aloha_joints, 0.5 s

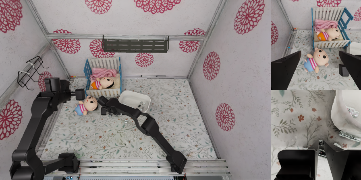R joints 53 139 117 -54 17 51, 359 83 19, 38 0 -93, -1 -100 -1, 8. L joints 0 69 75 -45 1 0, 348 303 287, 77 -1 -63, -1 -100 1, 86. Camera -126 -65 881, 63 0 -77, -1 -100 0
[-0.001, 1.200, 1.306, -0.788, 0.014, -0.002, 1.00, 0.922, 2.428, 2.046, -0.939, 0.304, 0.891, 0.10]

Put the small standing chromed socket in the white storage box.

[-0.001, 1.200, 1.306, -0.788, 0.014, -0.002, 1.00, 0.934, 2.396, 2.046, -0.975, 0.310, 0.904, 0.00]
